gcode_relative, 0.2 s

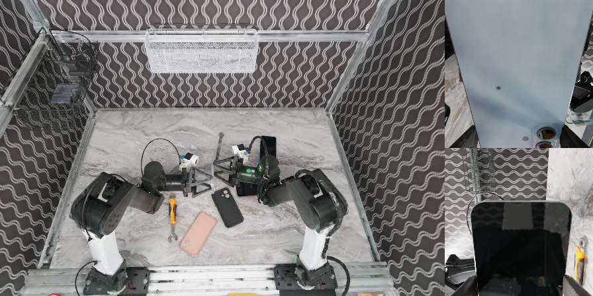R 330 -16 152, 20 98 -1, 0 -1 -100, 71. L 279 9 152, -1 -100 0, 0 0 100, 71. Camera -101 -9 935, 55 -3 -83, -2 -100 2

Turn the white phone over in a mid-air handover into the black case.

T1 G91 G1 X0.5 Y0.1 Z-0.7 A-0.1 B0.2 C-0.1 S58.2
T2 G91 G1 X-0.1 Y-0.5 Z0.7 A0.0 B0.0 C0.0 S61.5
